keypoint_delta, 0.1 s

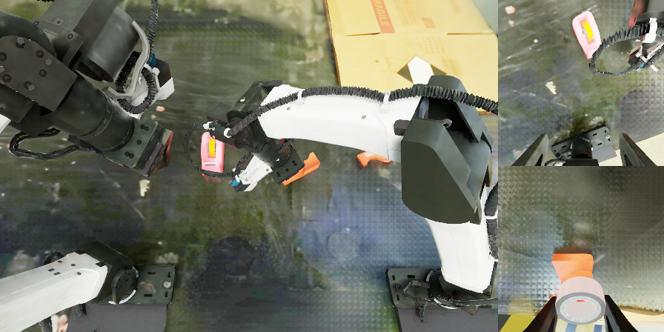R 87 549 281, 39 90 19, -46 1 89, 43. L -163 366 211, 10 97 22, 90 0 -43, 68. Camera 595, 0 89 45, 100 0 0

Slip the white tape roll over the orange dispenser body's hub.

R512496507467507534506505458 L500500500504500498496500502
